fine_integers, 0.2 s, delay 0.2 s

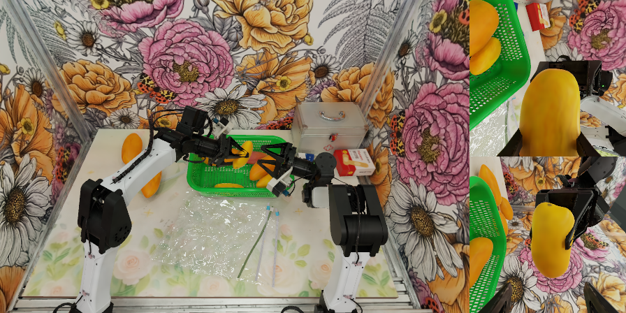R 426 -150 229, 33 94 10, -10 -8 99, 75. L 412 -80 238, 0 -91 -41, -22 -40 89, 43. Camera -136 -47 878, 65 -2 -76, -1 -100 1
42555,-15036,22883,2602,19078,20937,7484,41221,-7961,23832,19883,-2268,1455,4301

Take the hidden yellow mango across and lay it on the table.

42955,-13334,23263,2582,19075,20940,7519,41365,-7973,23323,19981,-2192,1327,0
